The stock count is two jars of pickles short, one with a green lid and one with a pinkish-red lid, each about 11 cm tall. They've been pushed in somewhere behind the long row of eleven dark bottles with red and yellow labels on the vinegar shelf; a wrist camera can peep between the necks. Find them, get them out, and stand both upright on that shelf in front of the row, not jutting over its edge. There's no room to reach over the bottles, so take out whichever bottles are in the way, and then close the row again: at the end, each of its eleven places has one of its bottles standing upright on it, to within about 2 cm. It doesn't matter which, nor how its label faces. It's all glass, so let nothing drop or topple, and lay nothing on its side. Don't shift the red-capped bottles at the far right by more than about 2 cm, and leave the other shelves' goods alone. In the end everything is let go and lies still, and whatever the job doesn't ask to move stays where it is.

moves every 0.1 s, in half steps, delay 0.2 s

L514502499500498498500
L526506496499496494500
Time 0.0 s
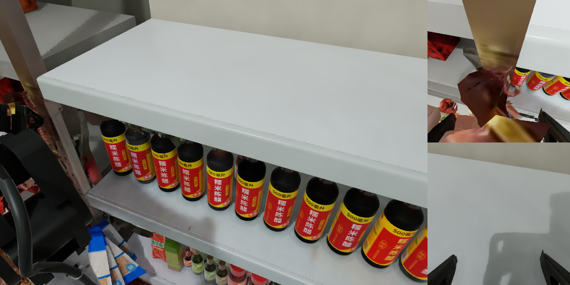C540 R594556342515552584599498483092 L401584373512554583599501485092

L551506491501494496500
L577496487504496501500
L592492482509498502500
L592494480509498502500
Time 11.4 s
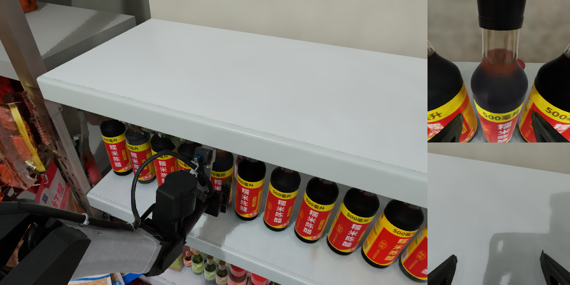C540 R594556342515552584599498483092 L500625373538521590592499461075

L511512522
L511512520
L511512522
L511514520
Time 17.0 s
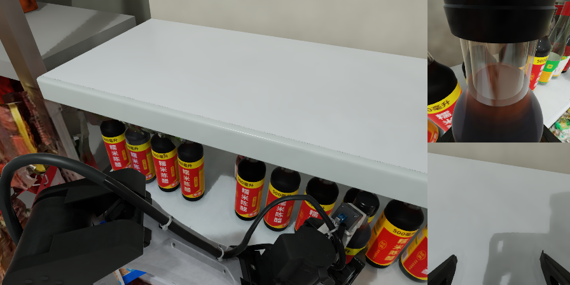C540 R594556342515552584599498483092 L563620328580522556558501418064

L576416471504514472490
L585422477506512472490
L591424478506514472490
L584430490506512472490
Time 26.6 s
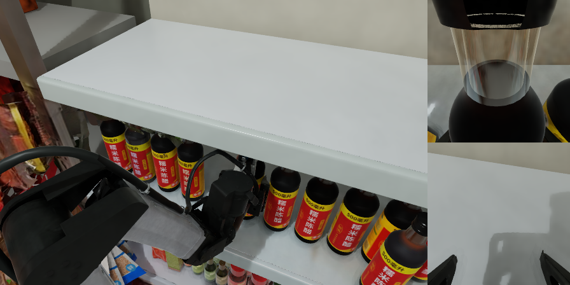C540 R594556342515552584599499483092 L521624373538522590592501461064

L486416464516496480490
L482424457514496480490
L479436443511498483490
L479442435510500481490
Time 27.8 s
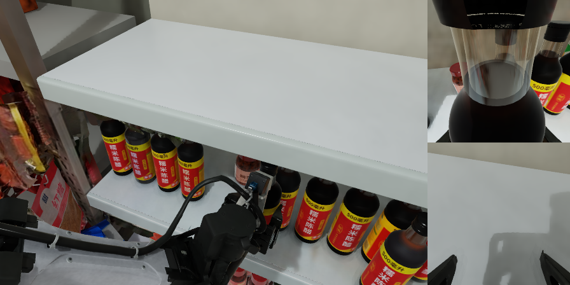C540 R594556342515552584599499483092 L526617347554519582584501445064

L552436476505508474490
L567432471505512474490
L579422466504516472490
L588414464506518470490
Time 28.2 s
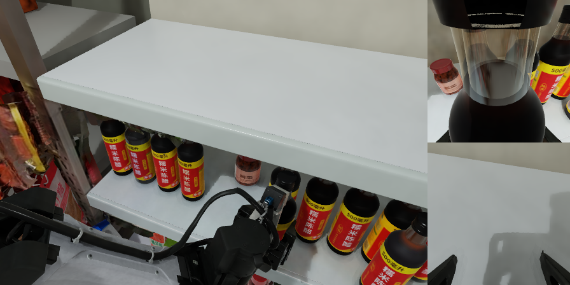C540 R594556342515552584599499483092 L533621341559522577579503439064

L596414462505520468490
L598416462504520471490
L574420471505514474490
L575426479505512474490
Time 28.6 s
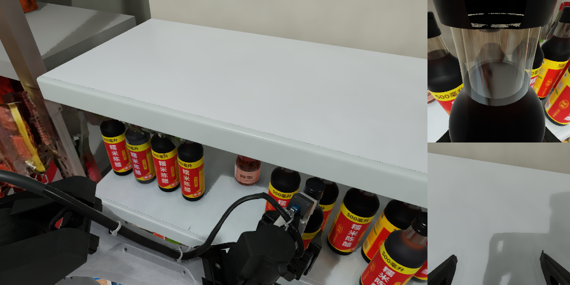C540 R594556342515552584599499483092 L545620336567521571572501431064

L583432486506512472490
L587434485506512472490
L575440496507510474490
L565440508507506474490
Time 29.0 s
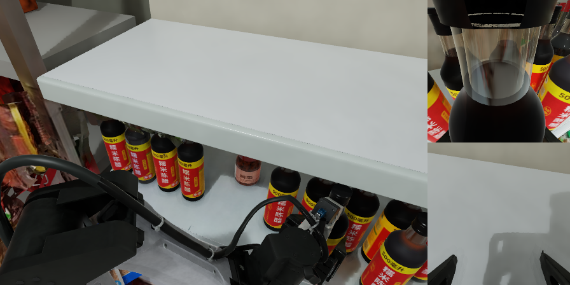C540 R594556342515552584599499483092 L556622334572521566567500426064

L545460509504504481490
L528474504503502487490
L513480503502500489490
L509482504502500491490
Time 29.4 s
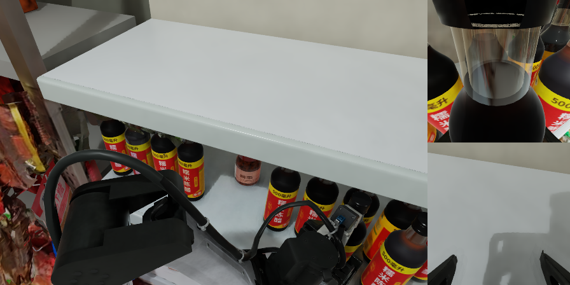C540 R594556342515552584599499483092 L564627333576522561563500422064

L505492503501500494490
L504500501501500496490
L502508502500500500490
L498514500
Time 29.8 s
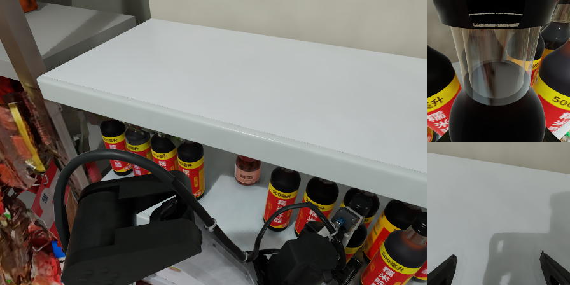C540 R594556342515552584599499483092 L564627333576521561563500422064

L498516500
L498518500498500502523
L496516499499500504523
L496516499499500504519
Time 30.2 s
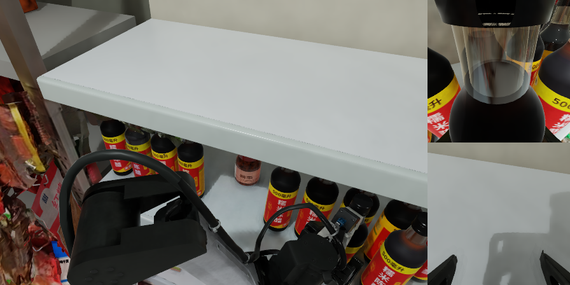C540 R594556342515552584599499483092 L565627333577520561562500422065

L496514499
L496514499
L496514499
L496506499
L496496499
L496496499
L498486500
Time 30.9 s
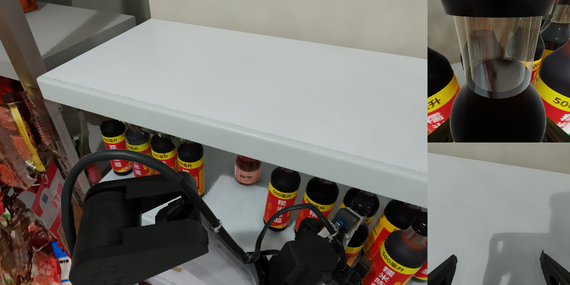C540 R594556342515552584599499483092 L565628333576521561562501422085

L500482500
L500482500
L498482500
L498482500
L498482500
L498482500
L498482500
L500484500
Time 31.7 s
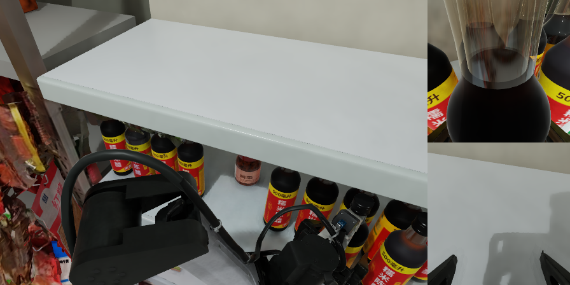C540 R594556342515552584599499483092 L565629333576523561562502422085

L500490500
hold
hold
hold
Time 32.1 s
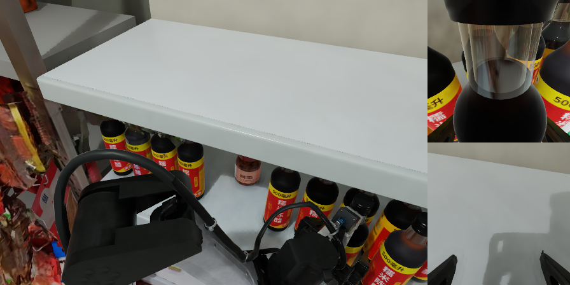C540 R594556342515552584599499483092 L564627333576522561562501422085

L487494488
L474492477
L460490466
L448506458
L433520457497500507500
L422524464497498507500
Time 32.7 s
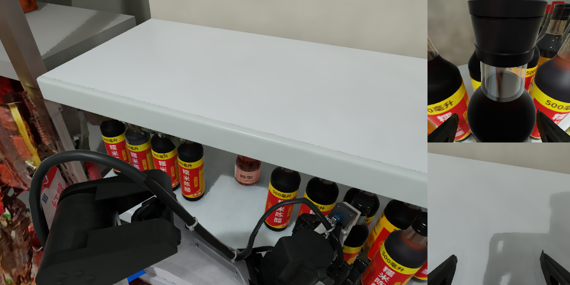C540 R594556342515552584599499483092 L562622331577519561562500422085

L414532490495494507500
L412538511496490509500
L413544525494488510500
L417546543494482510500
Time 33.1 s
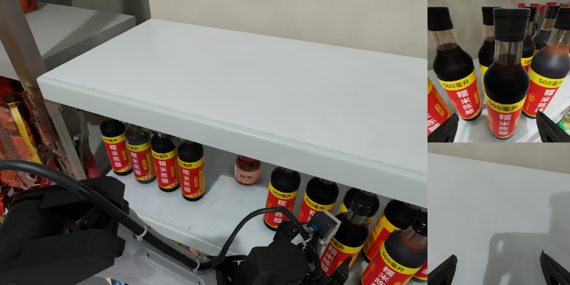C540 R594556342515552584599499483092 L551622327577520560562500421085

L423546552493480508500
L426548555494480510500
L445544537494486510500
L447542536492486508500
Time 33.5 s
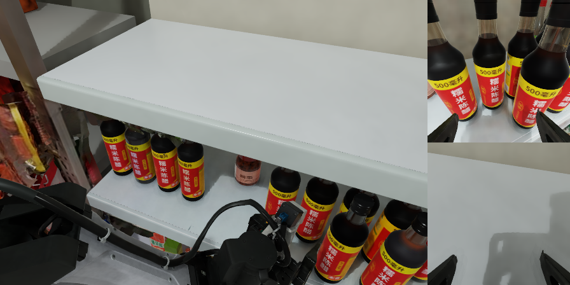C540 R594556342515552584599499483092 L539624335570521568570500428085

L442544542492484508500
L432548552492480508500
L446544534492486508500
L446544534490486508500
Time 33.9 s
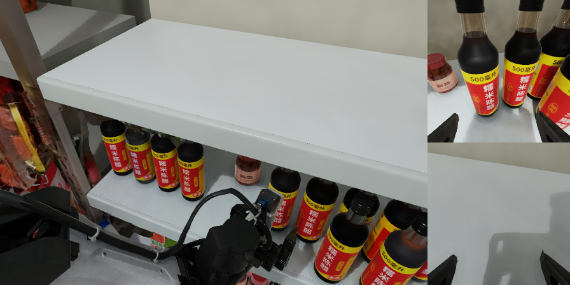C540 R594556342515552584599499483092 L530626344562523575577500436085

L442542542490484508500
L433546550490480508500
L450546532490486508500
L454548535490486508500
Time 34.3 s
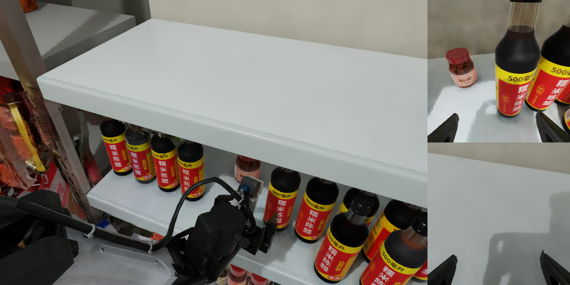C540 R594556342515552584599499483092 L522628354553526581584500446085

L455552545488484509500
L449554558486480509500
L468538542489486506500
L495526550494492501500
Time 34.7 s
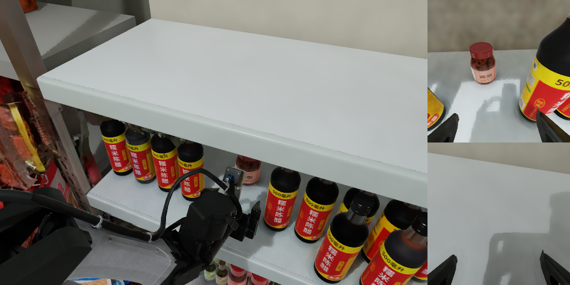C540 R594556342515552584599499483092 L513632362542530585590501456085

L512526565496494501500
L513532561495496503500
L519532557495498503500
L524524552
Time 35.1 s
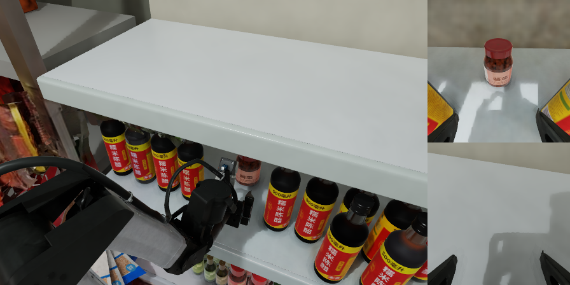C540 R594556342515552584599499483092 L511635372535533587593500462085

L524522552
L518522537
L517520529
L516520525
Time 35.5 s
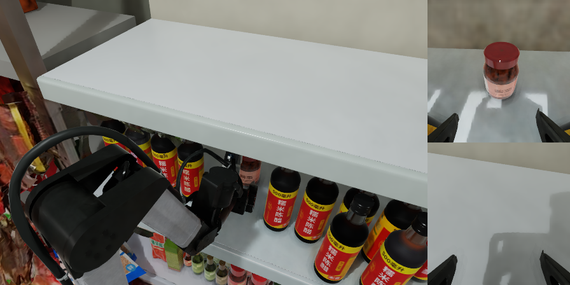C540 R594556342515552584599499483092 L514637382534534588593500464085

L513518524
L511518520
L508520517
L507522515
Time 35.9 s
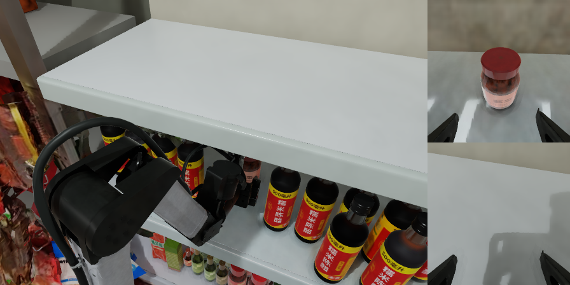C540 R594556342515552584599499483092 L516638386535534588593500463085

L507522515497498503500
L507522515
L505522511
L501524504495500505500
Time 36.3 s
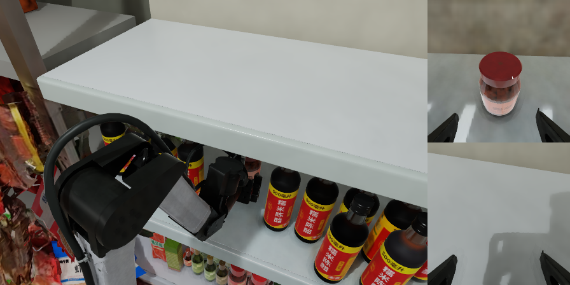C540 R594556342515552584599499483092 L517637389535533588593500463085

L498522502495500505500
L498522500
L500520500
L500522500
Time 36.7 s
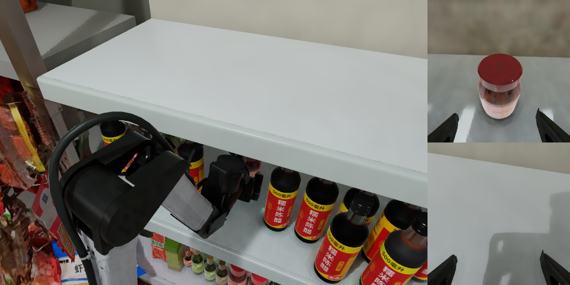C540 R594556342515552584599499483092 L518638390535534588593500463085

L500520500
L500522498
L500522500
L500522498
L500522498
L500522498
L500522498
L500522498
L500520498
L500512500
L500506500
hold
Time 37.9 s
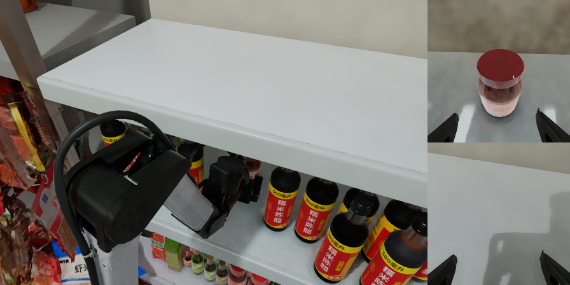C540 R594556342515552584599499483092 L518640390534535587593501463085

hold
L508504517500502500500
L516506533
L523510546500504498500
L525514548500506498500
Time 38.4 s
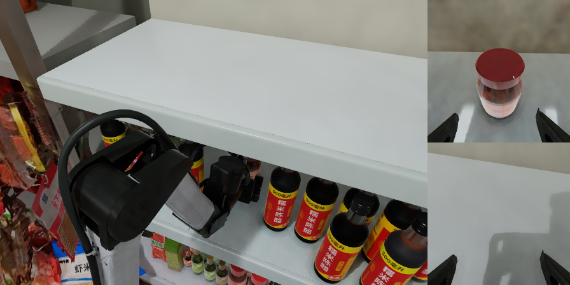C540 R594556342515552584599499483092 L518640391534536587593501463085

L522516544
L521516540
L518510535
L517510531
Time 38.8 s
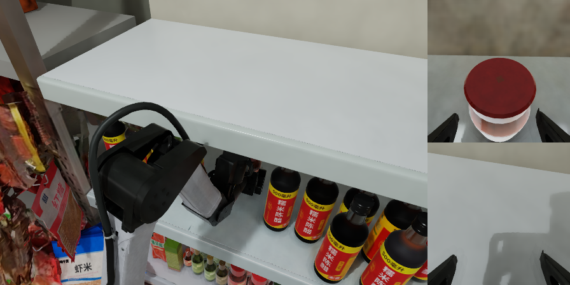C540 R594556342515552584599499483092 L522643399535536586592500462085

L511506520
L506504511
L501502504500500500460
L500502502500500500460
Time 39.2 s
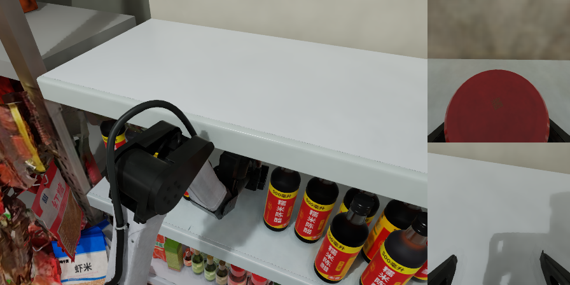C540 R594556342515552584599499483092 L524645404536535586592500461085

L500502500500500500460
L500502500500500500460
L500502500500500500460
L504462507507500494490
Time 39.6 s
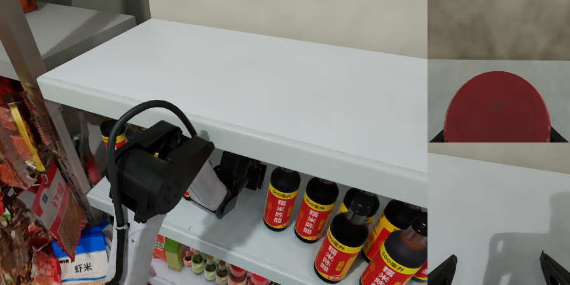C540 R594556342515552584599499483092 L525644404536535586592500461073

L508422517516498490490
L506396501522498487490
L503372485527496484490
L491372459525496484490
L476372440525496484490
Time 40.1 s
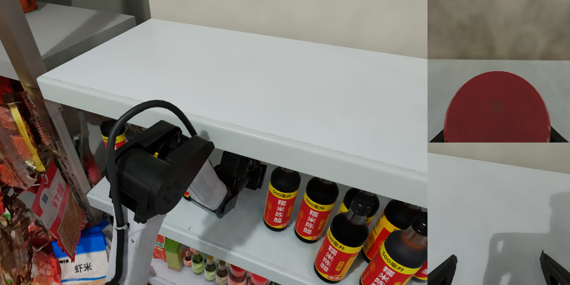C540 R594556342515552584599499483092 L524644404536536586592500461073

L485378452525496484490
L484390448523496485490
L481402441521496485490
L482410447519496485490
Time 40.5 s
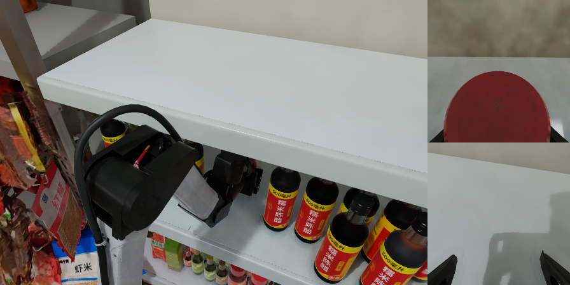C540 R594556342515552584599499483092 L520640396536535587592501462073

L482416447519496484490
L479418441518496482490
L481422443518496482490
L487422439518498482490
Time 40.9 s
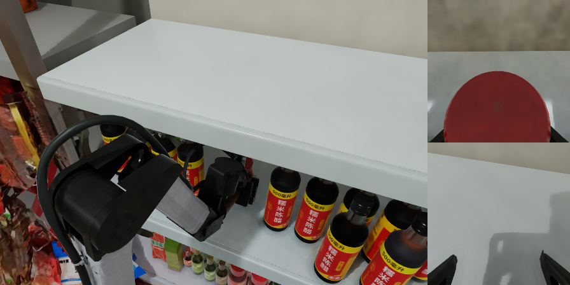C540 R594556342515552584599499483092 L516639385536536586592502461073

L491426432518498482490
L492430426518498480490
L504434425516500480490
L513436428516500480490
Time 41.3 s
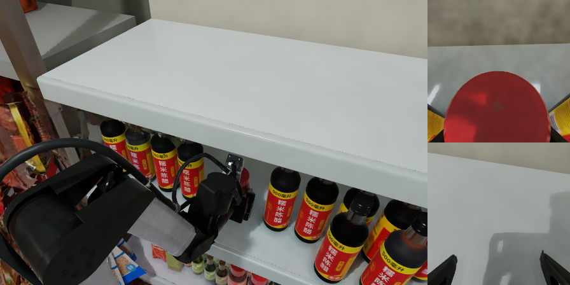C540 R594556342515552584599499483092 L513637373538536585591503459073

L517438431516500478490
L524440433514500479490
L528444434512500479490
L527444445512498479490
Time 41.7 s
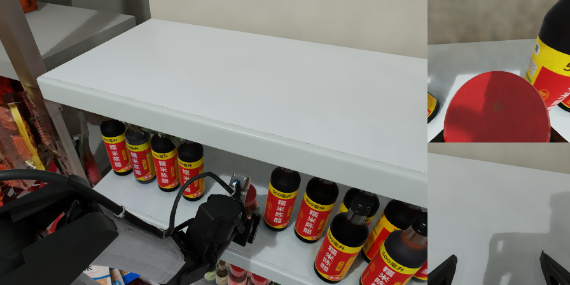C540 R594556342515552584599499483092 L517637359544535583588503452073

L537444453511496477490
L544444459509496477490
L551446462509496477490
L566450485507494478490
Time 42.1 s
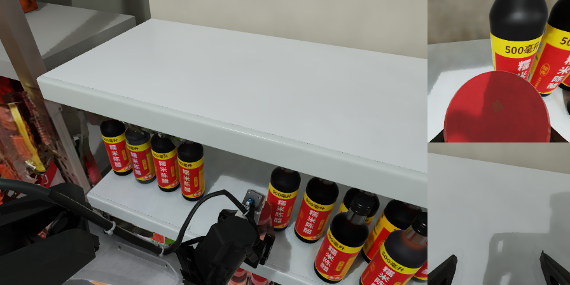C540 R594556342515552584599499483092 L523636348550535579584503446073

L583444506508492474490
L585440522510492471490
L581442523510494471490
L563450525508494474490
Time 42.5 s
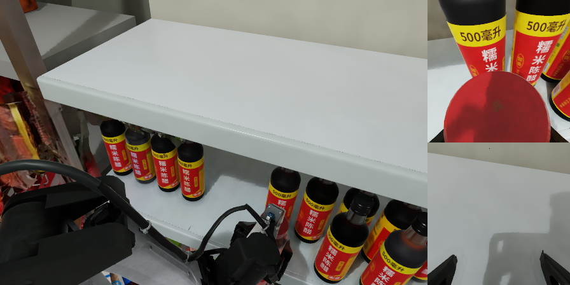C540 R594556342515552584599499483092 L532640343552537577582504443073

L553454525507492476490
L536470517506494480490
L525476511504496483490
L518480506503498485490
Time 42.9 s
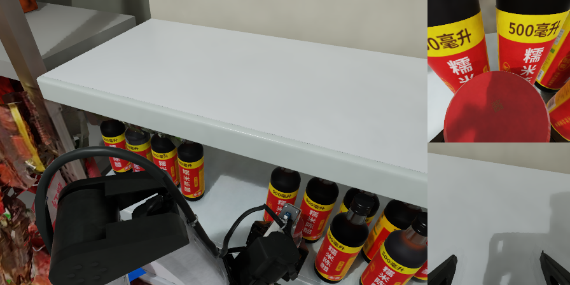C540 R594556342515552584599499483092 L540643345552536577582504442073

L513486503501498487490
L510494500500500492490
L506502499
L503506497500500498490
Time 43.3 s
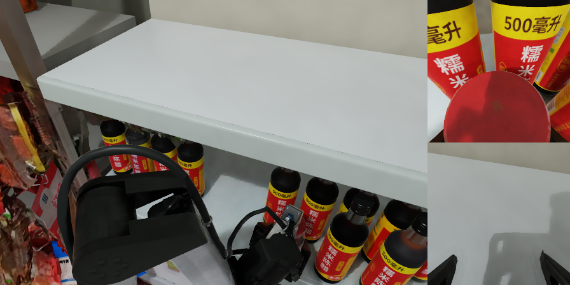C540 R594556342515552584599499483092 L542644346553535577582502442073

L501512494
L499510494
L497512497498500502515
L495510497497500503515
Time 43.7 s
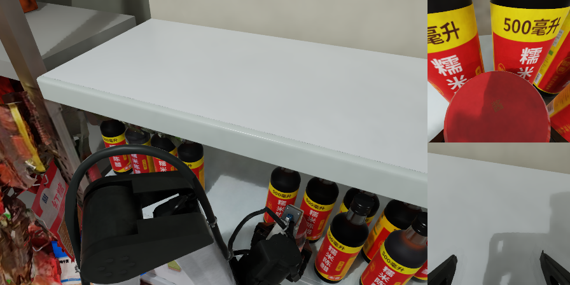C540 R594556342515552584599499483092 L542644346554533577582501442073

L497510495497500503514
L499504494
L501500496
L501500496
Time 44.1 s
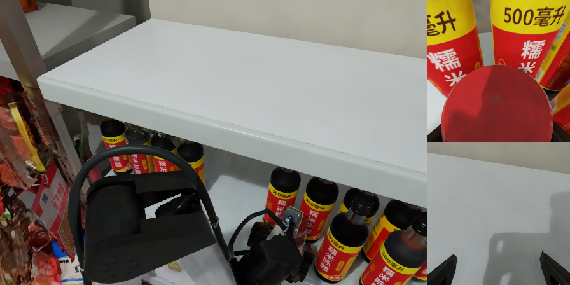C540 R594556342515552584599499483092 L542646346553535577582502442087

L501500496
L501490496
L499482496
L502478498
L506470499502500489500
L506476499502500491500
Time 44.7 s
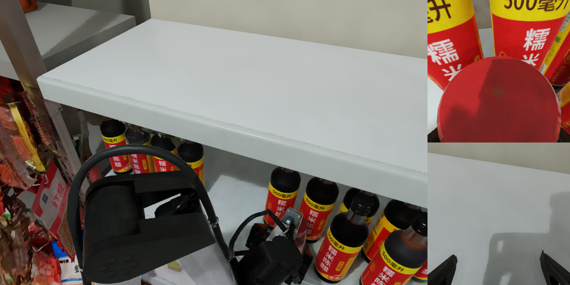C540 R594556342515552584599499483092 L541647346552538577582504442087

L504478499500500492500
L504478499500500492500
L504478499500500492500
L504478499500500492500
L504478499500500492500
L504478499502500491500
L504478499502500491500
L502482500501500494500
